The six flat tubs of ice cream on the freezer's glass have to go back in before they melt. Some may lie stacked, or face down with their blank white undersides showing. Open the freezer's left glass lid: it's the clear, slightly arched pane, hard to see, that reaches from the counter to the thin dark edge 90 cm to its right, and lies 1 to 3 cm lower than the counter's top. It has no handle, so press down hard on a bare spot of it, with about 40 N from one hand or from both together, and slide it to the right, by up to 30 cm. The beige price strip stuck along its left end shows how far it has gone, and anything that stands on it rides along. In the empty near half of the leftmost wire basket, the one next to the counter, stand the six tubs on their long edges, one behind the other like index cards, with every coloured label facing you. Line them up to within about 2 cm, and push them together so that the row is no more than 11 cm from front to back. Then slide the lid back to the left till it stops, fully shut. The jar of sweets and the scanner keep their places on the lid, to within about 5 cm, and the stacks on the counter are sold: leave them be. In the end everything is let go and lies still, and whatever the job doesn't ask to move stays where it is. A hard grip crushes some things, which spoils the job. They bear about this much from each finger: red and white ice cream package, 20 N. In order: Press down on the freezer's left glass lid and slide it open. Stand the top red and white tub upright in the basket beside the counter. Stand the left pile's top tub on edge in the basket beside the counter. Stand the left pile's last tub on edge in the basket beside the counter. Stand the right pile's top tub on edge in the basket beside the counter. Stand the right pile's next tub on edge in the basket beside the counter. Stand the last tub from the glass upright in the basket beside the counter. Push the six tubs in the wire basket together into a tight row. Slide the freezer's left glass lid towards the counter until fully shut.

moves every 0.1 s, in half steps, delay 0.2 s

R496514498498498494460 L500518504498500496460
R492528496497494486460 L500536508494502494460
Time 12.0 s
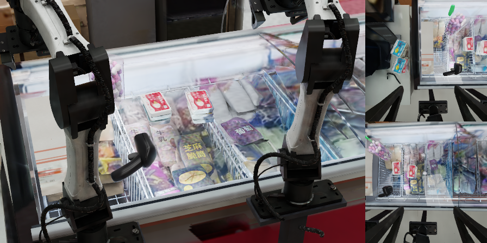C535 R547660572481588543594504534094 L423665524485589543595500532094

R481546489493490480460 L501564510489502487460
R473550486493486478460 L501580512485504485460
R473546486497486480460 L501582514485504483460
R473544486497486480473 L501582514485504483475
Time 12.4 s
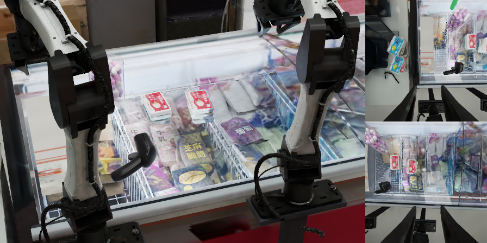C535 R545666570483591537593502537046 L423669524487591540595500532045

R471544484497486482490 L501582514487504483492
R467546484497486482500 L501588512485504481500
R477532489499492486500 L501566510491504485500
R477534489499492486500 L499566510491504485500
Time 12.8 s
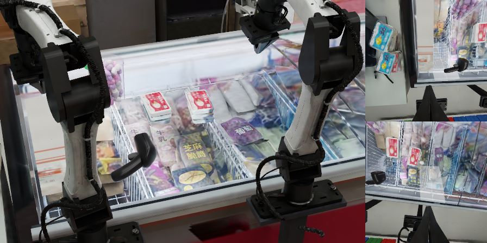C535 R538678565490596527587495549000 L423684525495596528595495532000

R473540488497490486500 L501570510491506487500
R465556484491486483500 L501586510487506483500
R475544489493490486500 L502572508489506485500
R472548492493490486500 L502570508493504488500
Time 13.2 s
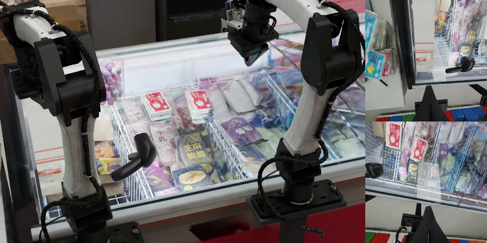C535 R532685561494597523582492557000 L422695526501598521594492532000

R468554490491488485500 L502570508495504490500
R459564486489484483500 L502586506493504488500
R470550490491490485500 L502570504493504488500
R470552492493490486500 L502566502495504490500
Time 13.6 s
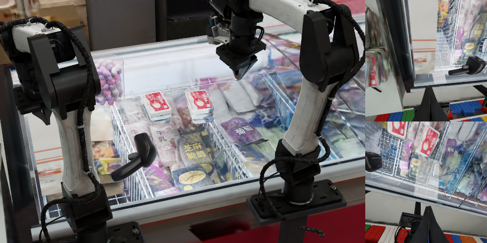C535 R526694558498599517575490565000 L422707527505599515594490532000

R468556492495490486500 L504562502498502492500
R461572486491486483500 L506572498497502490500
R470560490493490486500 L506560498497502490500
R474562495495492490500 L508556494495502490500
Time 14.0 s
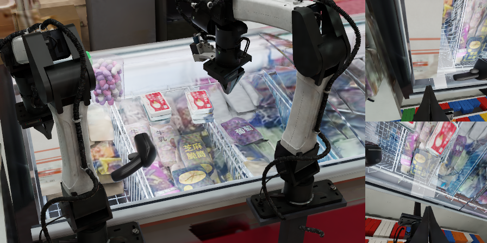C535 R520703555503599511569490572000 L422717528507599512594489532000

R476566495497494490500 L511552489495502490500
R472580490497492490500 L517560481491502487500
R480564493497494490500 L517550481491502487500
R484566497498494492500 L515542481493502488500
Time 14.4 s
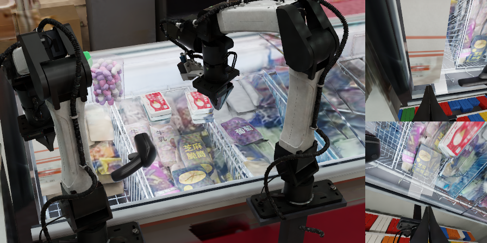C535 R515714552507599507564490577000 L422726528509599510594489532000

R488566499500496492500 L515534483495502490500
R490570495498496492500 L515534481493502488500
R498568492497498490500 L515526483493502488500
R504554492497498490500 L513518485495502490500
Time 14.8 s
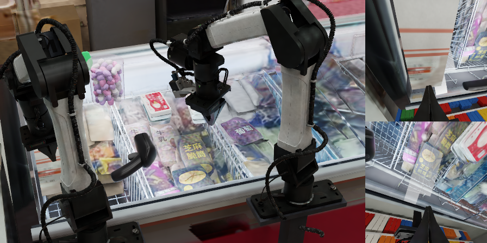C535 R512725551510599505560490579000 L423732526511599507594488532000

R508546492497500490500 L515510487497502490500
R511540491497500490500 L515508485497502490500
R511534491497500490500 L515506485497502490500
R513528489497500490500 L515506485497502490500
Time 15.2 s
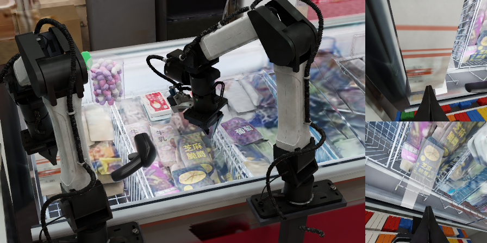C535 R511733550512599503559490580000 L423734526511599506594487532000

R513524489497500490500 L513506487496502492500
R515524489497500490500 L511504489496502494500
R517524489497500490500 L509502490496500496500
R517524487497500490500 L507502490494500496500
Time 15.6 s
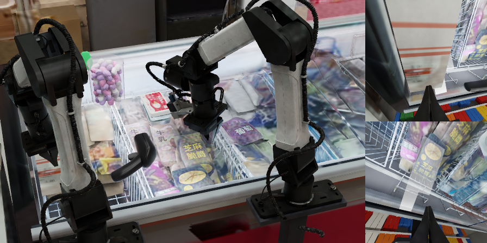C535 R512737549513599502558491581000 L424734525514599506594485531000

R517520489497500490500 L504502492
R515514491497500490500 L502500494
R512510493496500492500
R513508491496500492500 L498494502
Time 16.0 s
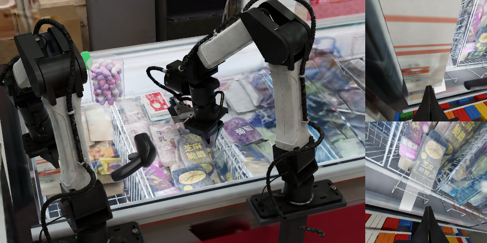C535 R512739549514599501558491581000 L425735524516599504594484531000

R513506491498500492500 L496496504
R515506491496500492500 L496496506
R515506491496500492500 L496496506
R510504493498500492500 L496496506
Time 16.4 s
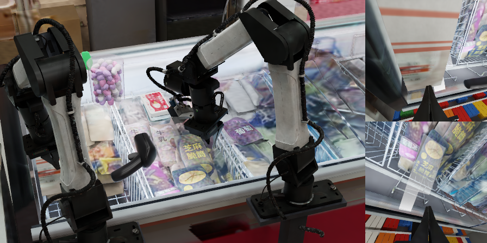C535 R512740549514599501558491581000 L425735523517599503593483532000

R510502493498500494500 L496496506
R508500494 L496496506
R508500494 L496496504
R506498494 L498498502
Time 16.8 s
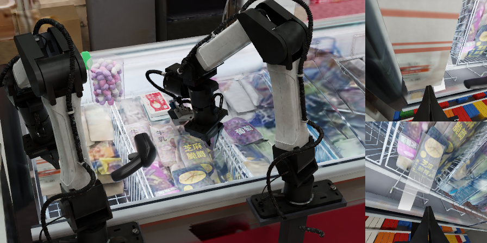C535 R513741548516599501558489581000 L425735523516599503593483532000

R506498496
R504498496
hold
hold
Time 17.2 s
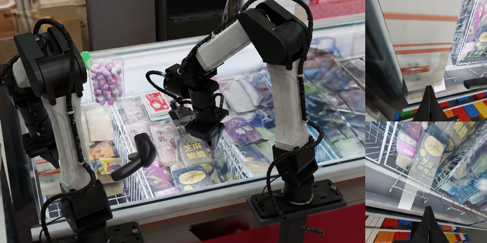C535 R514741548518598501558489581000 L425734524516599504593484532000

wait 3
R498504504 L498504504502500502500
R496508504502500502500 L496508506
R496512504 L496512506
R496516506 L496514506
R494518506 L496518504
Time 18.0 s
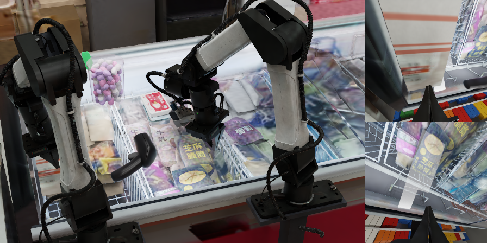C535 R514741547518598500558489581000 L425734524516599504593484532000

R489518509 L498522504
R487518511506500506500 L498526502
R485518513506500506500 L500530500
R485518513506500506500 L500532496
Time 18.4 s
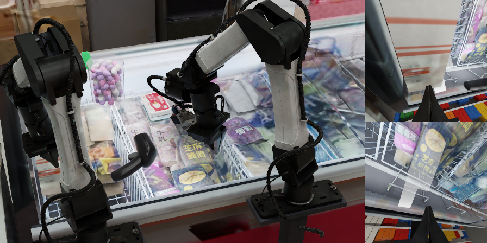C535 R515743546520598498558490581000 L424735525515599505594484531000

R485518513506500506500 L502532494
R485518513506500506500 L502532494
R485518513506500506500 L502532494
R485518513506500506500 L502532494
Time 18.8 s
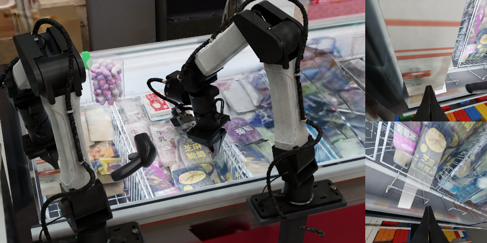C535 R515744546520598498558490581000 L424736525515599505594484531000

R487518513506500506500 L502532492
R487518513506500506500 L502532492
R485520513506500506500 L502532492
R485520513506500506500 L502532492
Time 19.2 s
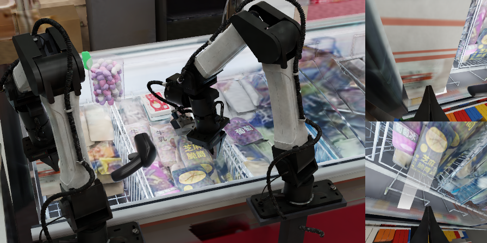C535 R515746546520598498557490581000 L424738525515599505594484531000

R500500500500500500500 L500500500500500500500
L500500500
R500498500
R500496500
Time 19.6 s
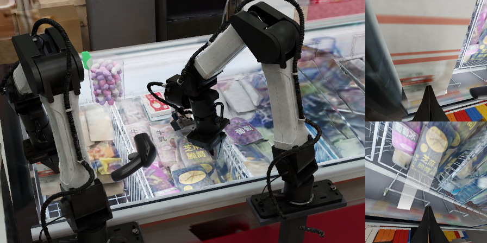C535 R515747546520598498558490581000 L424740525515599505594484531000

R498496500
R498494500
R498492500
R498490500
R498488500
R498488500
R494488504
R492488506
R490490505
R490490507
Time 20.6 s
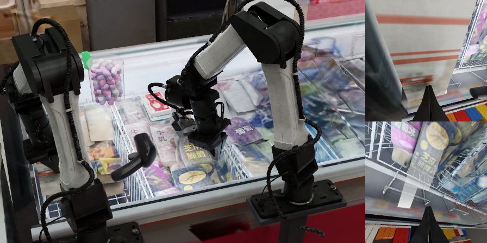C535 R516747545522598497558490581000 L424740525515599505594484531000

R485492511504500506500 L507512490496500498500
R483500515506500508500 L513528481494500498500
R491510510504500504500 L517538475490500495500
R498518506502500502500 L522546469488502493500
R504526500500500500500 L522548473488502493500
R510534497498502498500 L524552473488502493500
R510534497 L524554473488502495500
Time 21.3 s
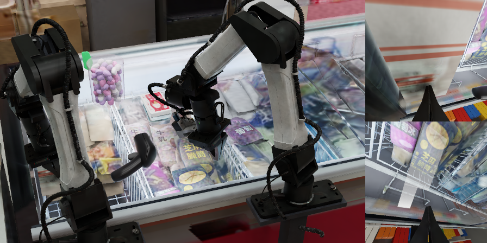C535 R517747545522598497558490581000 L425742523517599503593483532000

R510536497 L524556473488502493500
R516538499 L530558472488500493500
R522540499 L533560474488500493500
R532542502 L545560476488500495500
R544544504 L553560483488500495500
R557542511498500500500 L567560488488502495500
R571544514 L581560492488502493500
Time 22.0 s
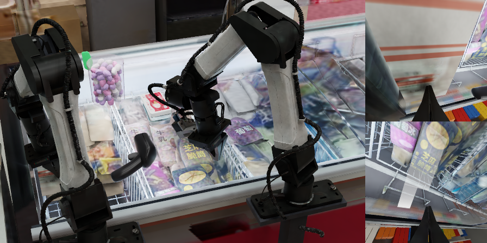C535 R517747545521598497558490581000 L425742523516599503593484533000

R583544519 L592560495490502493500
R589546519498498496500 L598560497490500493500
R597546521 L606560500492498494500
R601546524498494496500 L610558502490498493500
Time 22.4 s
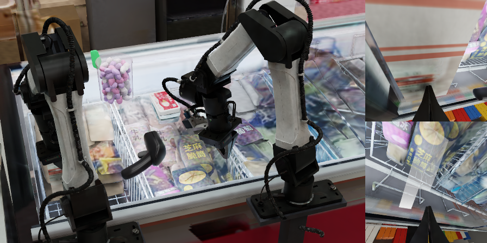C535 R522747547519598495559492580000 L431742525514599501594486531000

R603546524500494496500 L612558504490496495500
R603544524500492496500 L612558504490496495500
R599544523500490498500 L610560500490494495500
R597544523500490498500 L606562498488494495500
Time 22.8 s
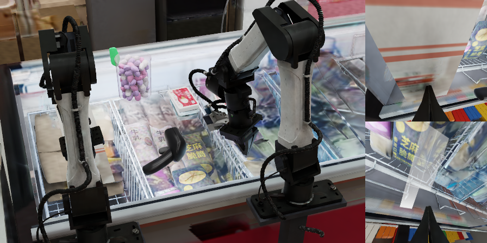C535 R537747552518598494561494579000 L446742530514599501595487530000

R593546521500490500500 L604564498486494497500
R591546521500490500500 L602566498486494497500
R591544521500490502500 L602568498486494499500
R589544523500488502500 L600568498486494499500
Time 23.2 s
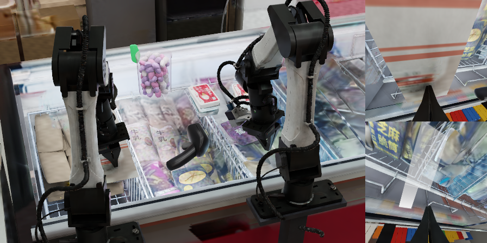C535 R550747556518598494562494578000 L458742534513599502595487529000

R587544521498488502500 L598570497486494501500
R579546516496488504500 L592572495486494501500
R556546509494490504500 L567572488486494501500
R546548505494490506500 L557574485488494503500
